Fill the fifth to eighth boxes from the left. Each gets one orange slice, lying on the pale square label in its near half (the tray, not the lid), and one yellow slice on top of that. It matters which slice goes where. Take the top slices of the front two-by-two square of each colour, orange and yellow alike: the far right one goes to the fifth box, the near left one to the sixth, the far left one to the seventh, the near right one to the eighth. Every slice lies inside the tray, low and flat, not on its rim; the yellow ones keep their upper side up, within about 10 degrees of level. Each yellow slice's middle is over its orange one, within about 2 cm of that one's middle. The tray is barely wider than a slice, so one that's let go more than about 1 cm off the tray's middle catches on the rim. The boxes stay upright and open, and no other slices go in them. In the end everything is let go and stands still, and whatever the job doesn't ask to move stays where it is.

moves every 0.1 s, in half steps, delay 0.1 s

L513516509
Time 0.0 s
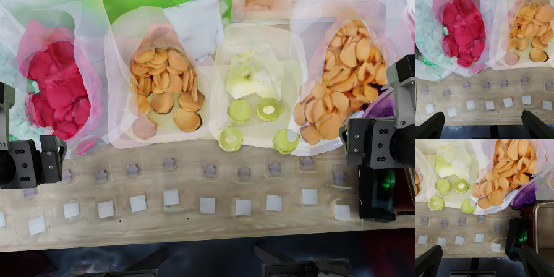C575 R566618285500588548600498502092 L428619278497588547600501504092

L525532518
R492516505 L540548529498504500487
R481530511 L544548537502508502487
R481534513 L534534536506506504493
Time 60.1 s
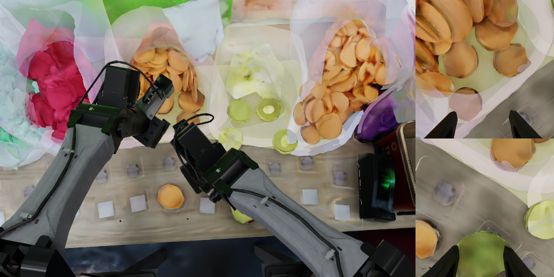C575 R493677279482595526582499558051 L466674309521593530581501441063

R455480453500484500500 L506528569
R449482457500482500500 L504546558502500496500
R439484454500480500500 L504558562
R442486460500482500500 L502554556
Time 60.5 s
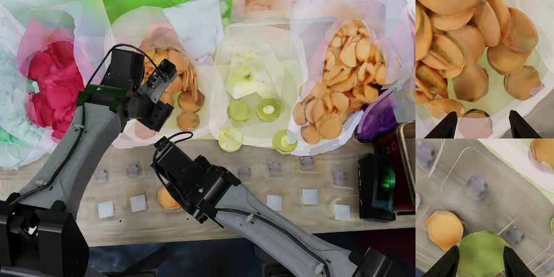C575 R487677273480595524576499565051 L468676318522593531581501441063

R458498471500488500500 L501532546504498496500
R469506482500492500500 L500512536506498494500
R473510488500492502500 L498504528504498494500
R470510492502492504500 L496506524
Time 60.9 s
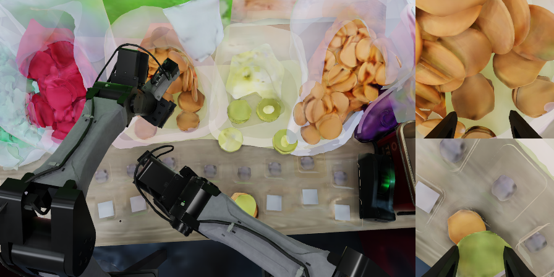C575 R480680266479596521570499572051 L468683322522592531581501441063

R472506494504494504500 L497506522
R474504494502494504500 L497508520
R478506493502494504500 L497510518
R480508495502494504500 L497510516
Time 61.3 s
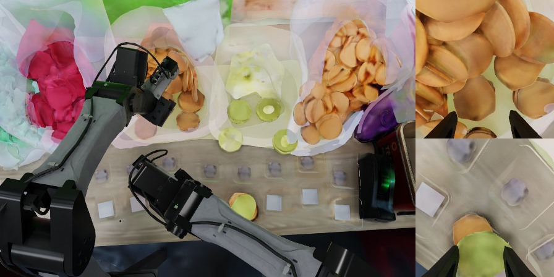C575 R477682265479595521568499573051 L468682323522592532581501442063

R480508493502494504500 L497510518
R483508491502494502500 L497510518
R487506491500494502500 L497510518
R490500493 L497510516
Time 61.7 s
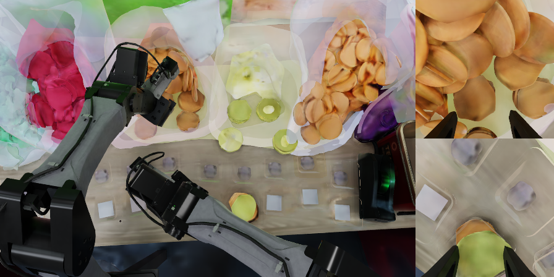C575 R475684264478595521567499574051 L468682323522592532581501442063

R494498496 L497510516
R494498496 L497512514
R494498496 L497512512
R494498496 L499512512
R494498496 L497510512
R494498496 L497510512
R496498496 L497510512
R494498496 L497510510
R496498496 L499510510
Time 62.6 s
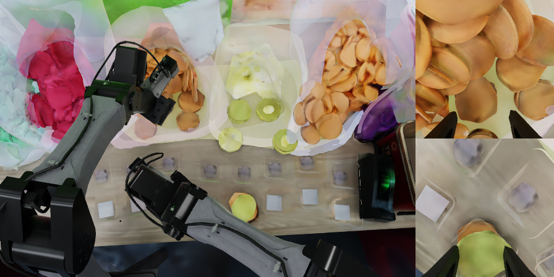C575 R475684264477595521567499575051 L468682324523592532581500442063

R496498496 L499510508
R496498496 L499506508
R496498496 L499506508
R496498496 L499506508
R496498496 L500506506
R496498496 L500506506
R496498496 L500508506
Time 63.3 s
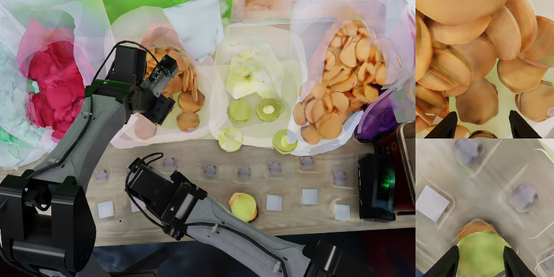C575 R474684264477595521566499575051 L468682324523592532581500442063

R496498498 L500508506
L500506506
L500506506
L500508506
L500506506
L500506506
L500508506
R496504498 L499512508
R492512497 L499516510
R494514498 L501520512
R496518498 L501520512
